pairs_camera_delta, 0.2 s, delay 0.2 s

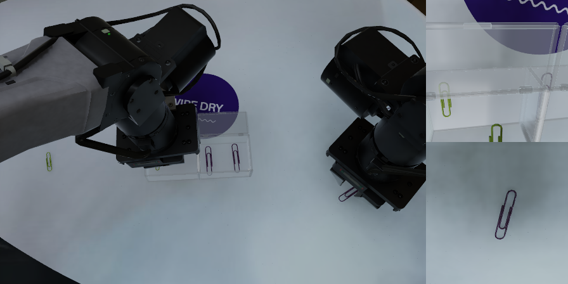R 191 58 510, 0 41 91, 71 64 -29, 24. L -55 19 540, 16 36 92, 98 -14 -12, 7. Camera 567, 0 -36 -93

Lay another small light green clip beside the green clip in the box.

R: position x=+7 y=-4 z=+7 rotation rx=+2.6 ry=+3.8 rz=+8.8 grip=+1 | L: position x=+7 y=-2 z=-2 rotation rx=+1.0 ry=+1.3 rz=+1.6 grip=-4
